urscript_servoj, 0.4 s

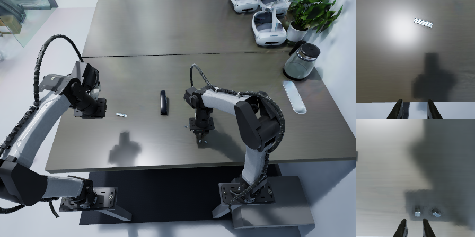R joints 31 108 71 -62 -6 30, 245 -143 35, -19 1 -98, 1 -100 -2, 19. L joints -15 78 76 -74 -4 -14, 265 252 200, 26 -1 -96, -1 -100 0, 28. Camera -150 -26 833, 52 -2 -85, -4 -100 1
servoj([0.5403, 1.8863, 1.2451, -1.0877, -0.1108, 0.5202]) # right
rq_move(203) # right
servoj([-0.2555, 1.3540, 1.3349, -1.2935, -0.0632, -0.2412]) # left
rq_move(179) # left

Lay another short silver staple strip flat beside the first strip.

servoj([0.5646, 1.8537, 1.2887, -1.1238, -0.0654, 0.2677]) # right
rq_move(199) # right
rq_move(180) # left
